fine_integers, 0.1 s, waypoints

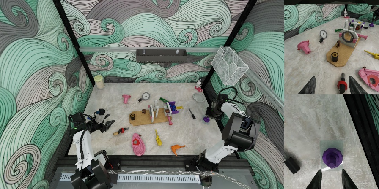R 326 -449 67, 25 -11 -96, -41 -91 0, 34. L 231 273 193, 65 -67 -36, -71 -70 1, 58. Camera -132 66 861, 65 1 -76, 1 -100 0
32639,-44888,6666,29935,-6408,4091,3391,23097,27289,19346,21055,-8739,14415,5821

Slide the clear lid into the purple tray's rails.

32949,-44872,5308,29920,-6373,3956,3417,23050,27216,19388,20998,-8679,14364,5886
